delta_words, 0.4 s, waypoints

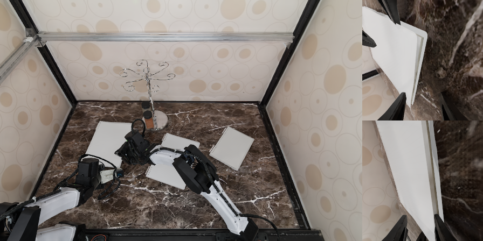R -281 852 488, -77 60 24, 55 80 -22, 39. L -353 858 406, -11 72 68, 11 69 -71, 49. Camera 886, 1 77 64, 100 -1 0

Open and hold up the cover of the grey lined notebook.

R left 28 up 67 away 7 tipaway 3 tipleft 6 open 1 L down 3 near 3 tipnear 2 open 1
